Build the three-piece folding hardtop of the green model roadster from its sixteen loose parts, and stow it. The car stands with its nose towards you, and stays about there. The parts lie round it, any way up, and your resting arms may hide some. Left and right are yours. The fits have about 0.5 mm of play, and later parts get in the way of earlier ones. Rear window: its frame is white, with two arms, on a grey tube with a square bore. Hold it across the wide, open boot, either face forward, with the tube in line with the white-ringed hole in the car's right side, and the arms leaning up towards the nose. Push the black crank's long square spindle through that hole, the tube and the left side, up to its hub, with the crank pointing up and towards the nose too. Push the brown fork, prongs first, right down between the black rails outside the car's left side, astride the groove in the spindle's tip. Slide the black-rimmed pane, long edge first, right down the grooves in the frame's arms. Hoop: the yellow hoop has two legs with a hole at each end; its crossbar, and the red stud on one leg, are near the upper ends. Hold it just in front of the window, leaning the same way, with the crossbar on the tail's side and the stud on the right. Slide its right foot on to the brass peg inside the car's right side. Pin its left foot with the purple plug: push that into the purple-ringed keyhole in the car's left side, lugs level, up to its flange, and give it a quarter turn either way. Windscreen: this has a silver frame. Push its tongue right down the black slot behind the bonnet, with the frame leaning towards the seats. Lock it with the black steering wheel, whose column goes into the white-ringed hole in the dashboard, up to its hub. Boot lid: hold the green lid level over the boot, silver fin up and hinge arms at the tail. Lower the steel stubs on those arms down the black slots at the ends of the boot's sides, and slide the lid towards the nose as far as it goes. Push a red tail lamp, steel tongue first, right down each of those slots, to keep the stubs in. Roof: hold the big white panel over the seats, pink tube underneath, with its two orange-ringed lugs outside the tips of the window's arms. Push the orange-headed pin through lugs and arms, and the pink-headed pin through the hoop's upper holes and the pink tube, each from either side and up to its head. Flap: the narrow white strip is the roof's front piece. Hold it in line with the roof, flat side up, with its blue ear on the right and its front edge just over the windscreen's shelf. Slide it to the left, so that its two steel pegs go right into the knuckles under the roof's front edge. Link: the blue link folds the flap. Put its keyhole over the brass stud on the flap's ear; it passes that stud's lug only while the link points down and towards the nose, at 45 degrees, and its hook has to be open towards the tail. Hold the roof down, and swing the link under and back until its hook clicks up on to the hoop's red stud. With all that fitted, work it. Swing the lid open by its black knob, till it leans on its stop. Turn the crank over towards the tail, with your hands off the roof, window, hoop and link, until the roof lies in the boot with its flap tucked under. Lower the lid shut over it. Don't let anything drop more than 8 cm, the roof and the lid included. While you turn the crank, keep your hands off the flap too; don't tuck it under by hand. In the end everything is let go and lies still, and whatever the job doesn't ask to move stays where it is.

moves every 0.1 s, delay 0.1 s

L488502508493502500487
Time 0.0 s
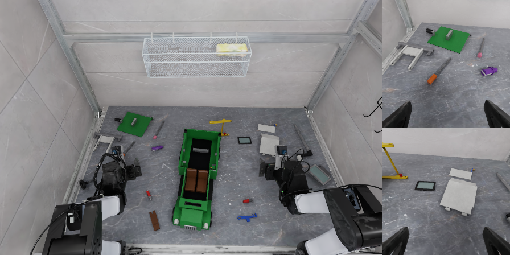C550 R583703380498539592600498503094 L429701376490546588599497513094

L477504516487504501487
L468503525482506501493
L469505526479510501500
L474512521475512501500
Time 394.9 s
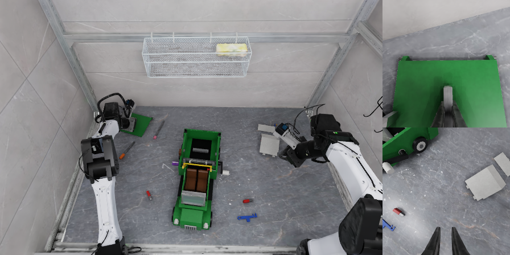C550 R584681370465585539575500567016 L423719445523573564595499468010

L500498501
L500498501
L500498501
L500498501
L500498501
L500498501
L500498501
L500498501
L500498501
L500498501
L500498501
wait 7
L500487501
L500476501
L500465500
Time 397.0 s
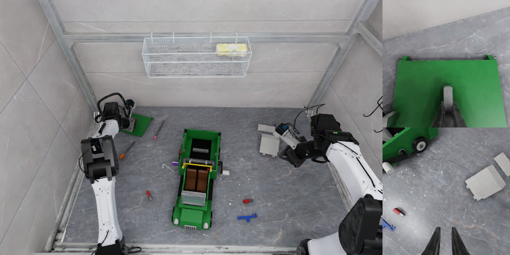C550 R584681370465585539575500567016 L423719444523574564595499468010

L500456500
L516448490500499500490
L531439481500498501490
L541439476500498501490
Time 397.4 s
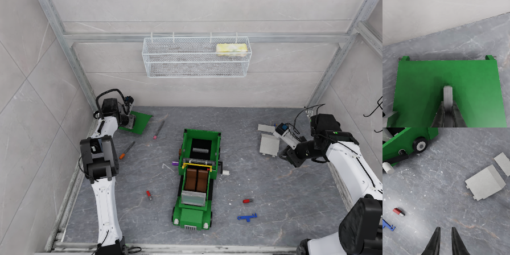C550 R584681370465585539575500567016 L426711443522575563595498469010

L544447476500498501490
L539461477499497501490
L520481480497495501490
L516487479496494501490
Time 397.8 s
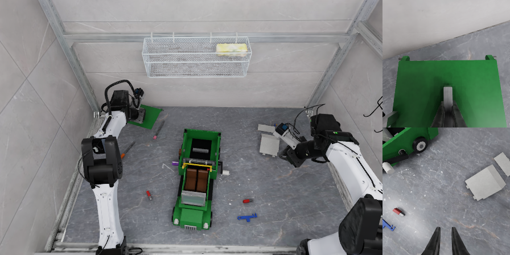C550 R584681370465585539575500567016 L442697438523573564595499468010

L519485477496494501490
L526478474497494501490
L523475481499496501490
L525473481500496501490
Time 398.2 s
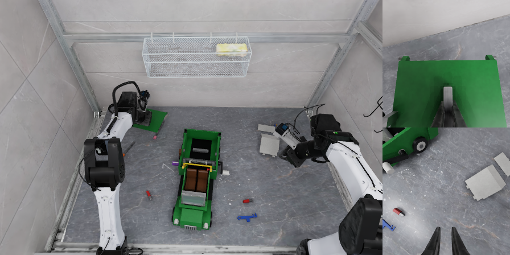C550 R584681370465585539575500567016 L450695432520576561596498471010

L524476479500495501490
L527480474498494501490
L520483479498495501490
L522482479498495501490
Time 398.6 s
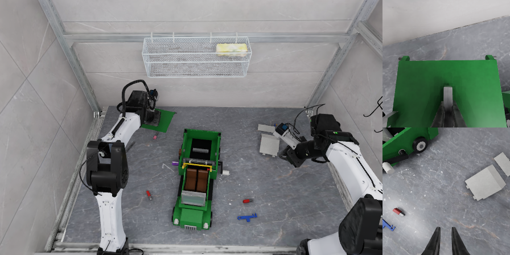C550 R584681370465585539575500567016 L460690427520577561596498472010

L522484477498494501490
L526485473497494502490
L520486477498495502490
L522486478499495502490
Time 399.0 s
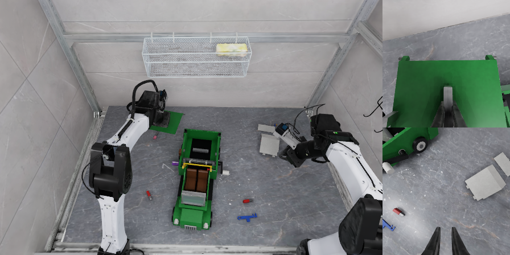C550 R584681370465585539575500567016 L470688422518578560596497474010

L520488476498494502490
L524489473498493502490
L518489478498494502490
L520490477499494502490
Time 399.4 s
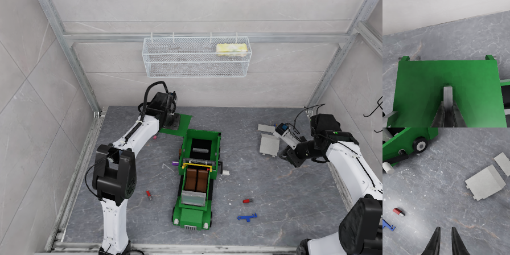C550 R584681370465585539575500567016 L481687416517579559597497476010

L519491477498493502490
L523491474498493502490
L516491479499494502490
L518491479500494502490
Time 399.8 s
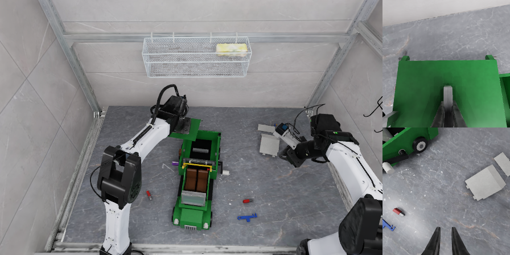C550 R584681370465585539575500567016 L491687410516581556597497478010

L517491479500493502490
L520492478500492503490
L516492481500494503490
L513493484500494502490
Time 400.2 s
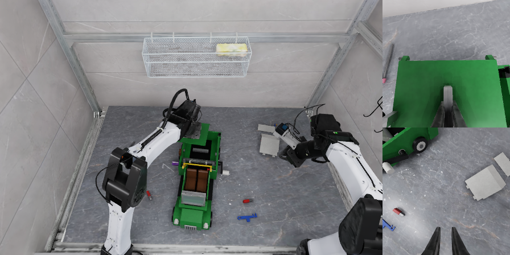C550 R584681370465585539575500567016 L501688403514582556598497480010

L507494490500494502490
L505495492501494503490
L505497493501494503490
L505500493500495503490
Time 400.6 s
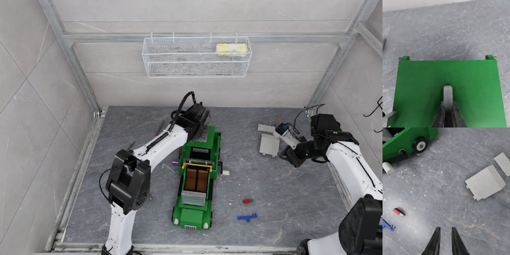C550 R584681370465585539575500567016 L504687401513582556598496483010

L502503495500496504490
L499505497500496504490
L498508498499496504490
L499510497499496504490
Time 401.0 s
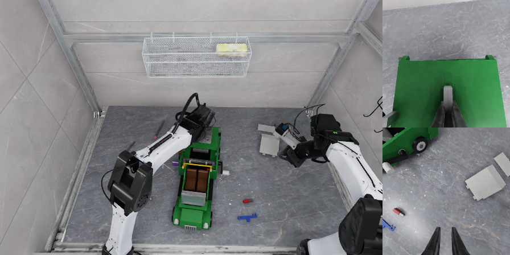C550 R584681370465585539575500567016 L508687399513582556599495484010

L500511496499497505490
L499508497499497505490
L497506498500498504490
L494505500500497504490
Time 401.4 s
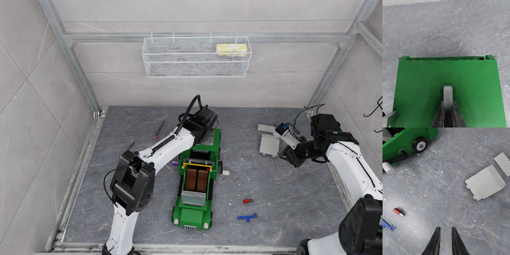C550 R584681370465585539575500567016 L510688398512582556599495485010

L493504501500497504490
L493504501500498504490
L493504501500498505490
L493504501500498505490
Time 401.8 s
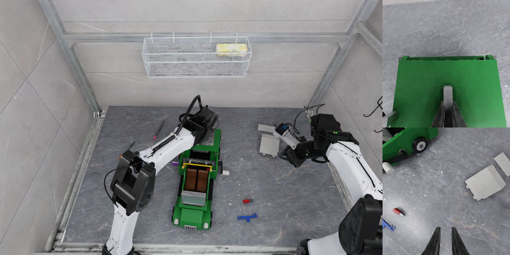C550 R584681370465585539575500567016 L510688398512582556599495485010

L493504501500498505490
L493504501500498504490
L493504501500498504490
L494504500500498504490
L494504500500498504490
L494504500499499504490
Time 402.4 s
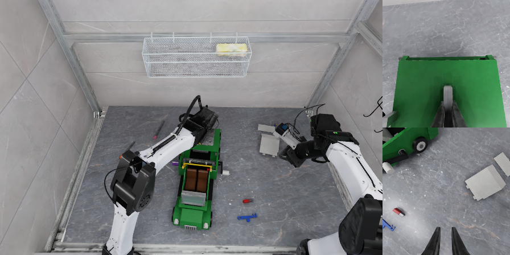C550 R584681370465585539575500567016 L509689398511582556599496486010

L495504499499499503490
L495504499499499503490
L496503500500499503490
L496503500500499503490
L496503500500499503490
L496503500500499503490
L495503500500499503490
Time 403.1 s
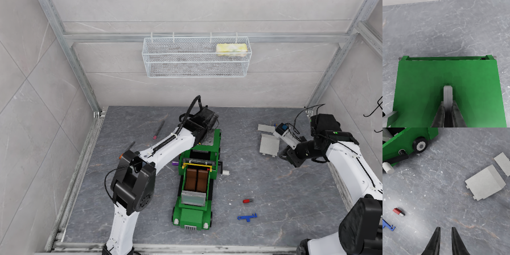C550 R584681370465585539575500567016 L509689398510582556599497486010

L496503499
L497503499
L498503499
L498503498
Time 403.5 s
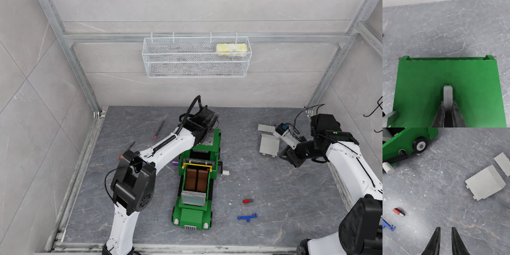C550 R584681370465585539575500567016 L508689398509582557599498487010

L498503498
L498503498
L498506498
L498509499
L498509499
L498512499
L498514499
L498514499
L498511499
L498508500
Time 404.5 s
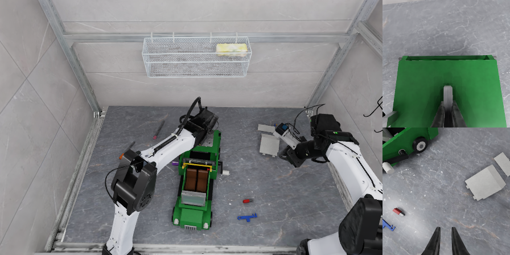C550 R584681370465585539575500567016 L508691398508582556599499487010

L498506500
L498506500
L498506499
L498506499
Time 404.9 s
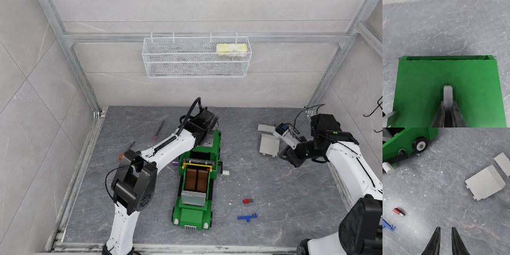C550 R584681370465585539575500567016 L508691398509582556599499487010

L498505499
L499504500
L498504500
L499503500
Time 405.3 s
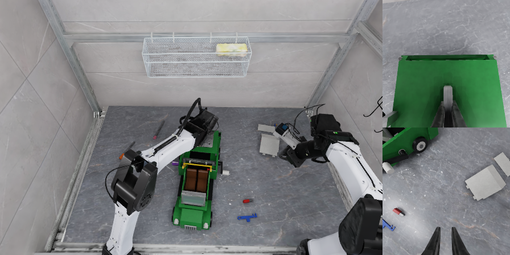C550 R584681370465585539575500567016 L508692398508582556599499487010

L499503500
L499502500
L499502500
L499502500
L499503500
L499502500
L499502500
L499502500
L499502500
L499502500
L499503500
L499502500
L499502500
hold
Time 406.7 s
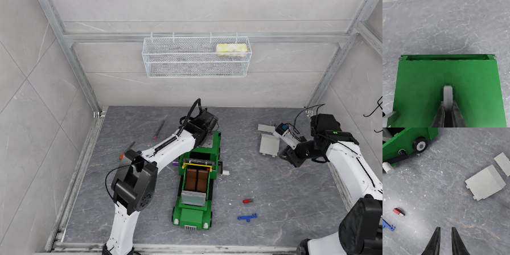C550 R584681370465585539575500567016 L508692398508582556599499487010

hold
L499501500
L500502499
hold
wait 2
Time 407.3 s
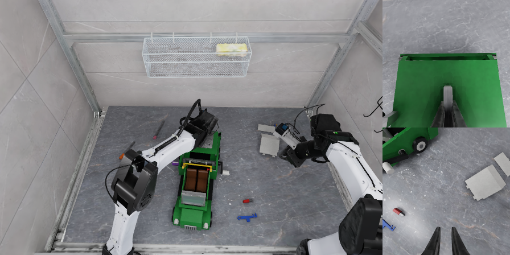C550 R584681370465585539575500567016 L508693398508582556599499487010

hold
L501501500
L501503500
L501504500
L501505500
L501506499
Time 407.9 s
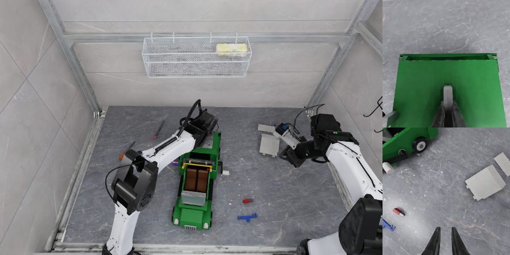C550 R584681370465585539575500567016 L508694398508582556599499487010

L501506499
L501504500
L502502500
L501502500
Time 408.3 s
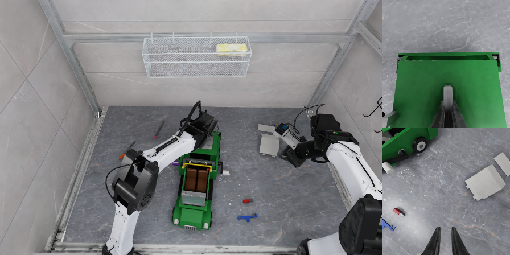C550 R584681370465585539575500567016 L508695398507582557599500487010

L501502500
L501502500
L501502500
L501502500
L501502500
L501502500
L501502500
L501502500
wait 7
L500501500
L499502501499499499490
L499502501
L499502501
hold
hold
hold
hold
hold
hold
L501504500
L501507500
L500509500
L501512500
L500511500
L500510500
L500510501
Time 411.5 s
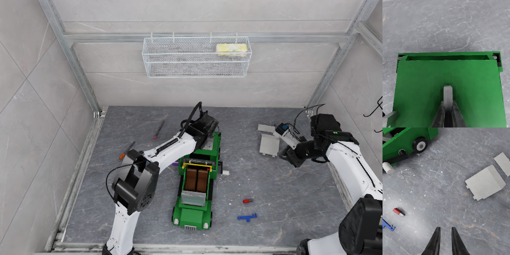C550 R584681370465585539575500567016 L508695398506582558599501487010

L500510501497500498490
L500509501497500498490
L500509501497500498490
L500510500497500498490
L500509501497500498490
L500510500497500498490
L501509500497500498490
L501510500497500498490
L501510500497500498490
L501510500497500498490
L501509500497500498490
L501510500497500498490
L501510500497500498490
L501509500497500498490
L501510500497500498490
L500510501497500498490
L498510502497499498490
L499510502497499498490
L499509501497499498490
L499510501497499498490
L499510501497499498490
L499509501497499498490
L499509501497499498490
L499510501497499498490
L499509501497500498490
L499511499497500498490
L499511496496500498490
L499512493495500499490
L499513490495501499490
L499514489495501499490
L498515487494501499490
L498516484492501500490
